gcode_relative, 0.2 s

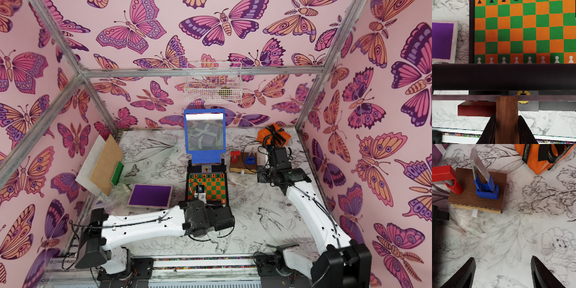R 316 -267 178, 57 0 -82, 0 -100 0, 60. L 148 14 154, 45 7 -89, 1 -100 -7, 22. Camera -93 -46 888, 63 -1 -78, -2 -100 -1

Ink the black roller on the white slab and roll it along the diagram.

T2 G91 G1 X-2.6 Y-8.1 Z-4.3 A-0.3 B0.3 C0.0 S10.9
